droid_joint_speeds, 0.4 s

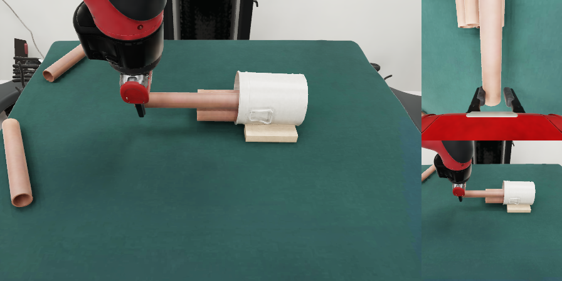R joints -19 -19 -2 73 -11 54 -4, 599 -98 65, -33 -1 -94, 94 1 -33, 26. Camera 1063 0 404, -73 3 -68, 0 100 3

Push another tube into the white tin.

[0.08, -0.01, 0.01, 0.04, 0.02, -0.02, 0.07, 0.66]
